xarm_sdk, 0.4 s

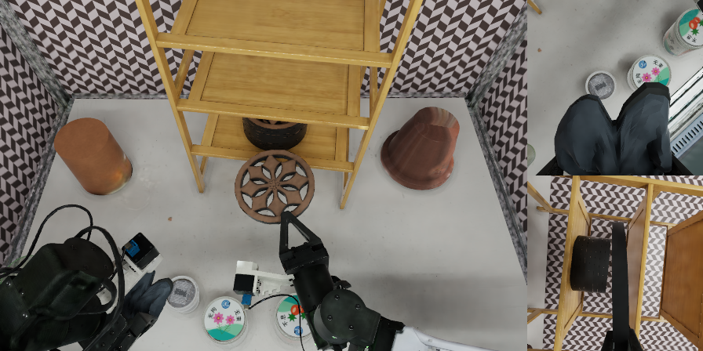R 255 -40 256, 95 32 2, -6 12 99, 9. L 121 186 265, 32 -30 -90, -67 -74 0, 73. Camera 2 -8 830, 51 1 -86, 1 -100 -1
right.set_servo_cartesian([255.0, -40.3, 256.1, 89.0, 7.7, 108.3])
right.set_gripper_position(83)
left.set_servo_cartesian([121.4, 186.5, 265.1, 179.7, -26.1, -42.1])
left.set_gripper_position(660)

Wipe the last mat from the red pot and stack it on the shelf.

right.set_servo_cartesian([266.9, -53.5, 273.0, 89.0, 2.2, 98.7])
right.set_gripper_position(0)
left.set_servo_cartesian([118.8, 190.2, 264.8, 179.8, -25.2, -42.0])
left.set_gripper_position(291)
